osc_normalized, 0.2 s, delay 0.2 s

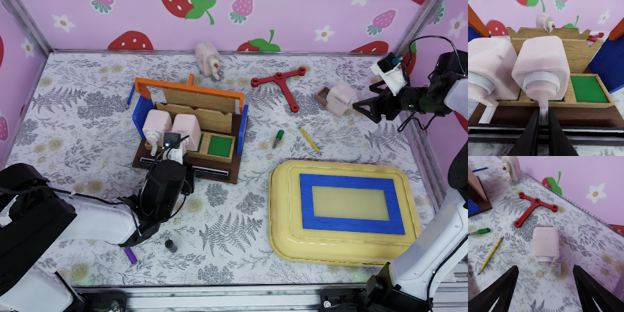R 493 -380 101, 57 55 -62, 70 -71 1, 80. L 338 106 49, 88 -14 -46, -16 -99 0, 12. Camera 0 -3 696, 47 -3 -88, -2 -100 3

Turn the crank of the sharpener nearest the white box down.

[0.000, 0.000, 0.000, 0.000, 0.000, 0.000, -0.75, 0.004, -0.003, 0.001, 0.003, 0.001, -0.028, 0.82]
